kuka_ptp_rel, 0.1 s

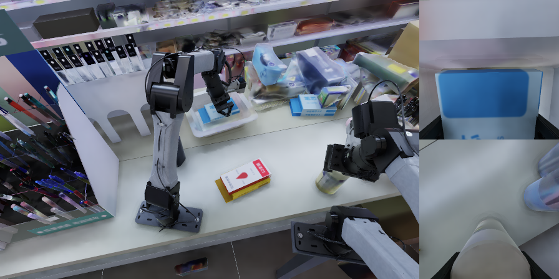R joints 3 41 38 -62 5 12, 169 -239 120, 42 -7 -91, -17 -98 0, 64. L joints -9 127 102 -55 11 52, 459 125 48, 15 -21 -97, -88 -47 -3, 90. Camera -180 19 630, 61 18 -77, 17 -98 -9

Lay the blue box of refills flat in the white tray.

R: GRIP(49.8)
L: PTP_REL {A1 -0.04, A2 0.03, A3 -0.71, A4 0.90, A5 -0.09, A6 -0.02}
L: GRIP(74.6)
